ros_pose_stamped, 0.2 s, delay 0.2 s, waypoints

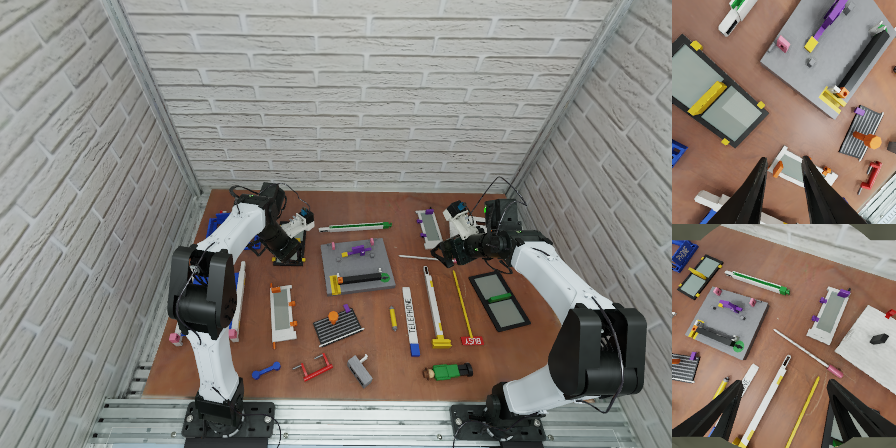R 387 -234 164, 50 37 -78, 49 -87 -11, 88. L 386 188 110, 9 -31 -95, -71 -69 16, 34. Camera -121 68 897, 62 0 -78, 1 -100 1
right_pose: {position: {x: 0.3874, y: -0.2343, z: 0.1639}, orientation: {x: -0.918, y: -0.223, z: -0.302, w: 0.131}}
right_gripper: {position: 0.0878}
left_pose: {position: {x: 0.3861, y: 0.1885, z: 0.1103}, orientation: {x: 0.913, y: -0.372, z: 0.100, w: 0.130}}
left_gripper: {position: 0.0340}

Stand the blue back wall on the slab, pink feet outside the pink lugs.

right_pose: {position: {x: 0.3431, y: -0.2822, z: 0.2102}, orientation: {x: -0.955, y: -0.097, z: -0.273, w: 0.069}}
right_gripper: {position: 0.0879}
left_pose: {position: {x: 0.3435, y: 0.2407, z: 0.1264}, orientation: {x: 0.958, y: -0.262, z: 0.074, w: 0.089}}
left_gripper: {position: 0.0342}
